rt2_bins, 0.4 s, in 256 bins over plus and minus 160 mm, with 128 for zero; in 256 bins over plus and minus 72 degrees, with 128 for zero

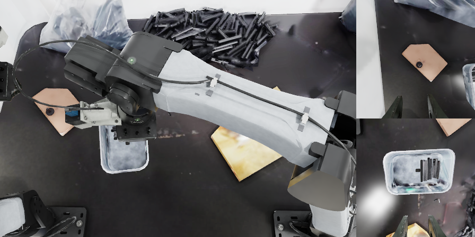R 179 89 164, 9 19 -98, 99 12 11, 29. L 251 349 177, 32 0 -95, -1 -100 0, 34. Camera -31 -12 706, 38 3 -92, 2 -100 -2

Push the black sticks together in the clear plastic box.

0 131 147 108 121 129 128 255 128 128 128 128 128 128 160
